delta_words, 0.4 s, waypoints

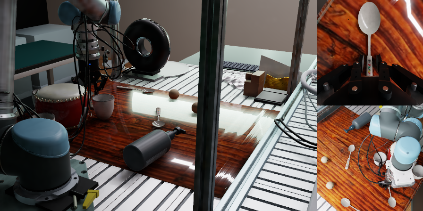R -259 492 1329, 0 100 0, 96 0 29, 31. Camera 507, 0 37 93, 100 0 0

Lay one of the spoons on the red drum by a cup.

R left 1 down 2 near 1 tipaway 0 close 31
